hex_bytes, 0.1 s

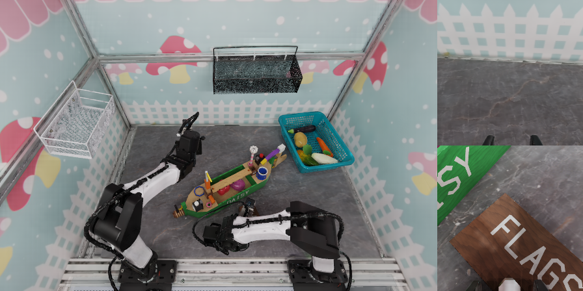R 108 830 291, 34 70 63, 90 -4 -44, 36. L -128 676 582, -10 42 90, 100 4 9, 24. Camera 886, 0 78 63, 100 0 0

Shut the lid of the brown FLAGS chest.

7FD7FF7B98008008009B6800800800800800800BE4
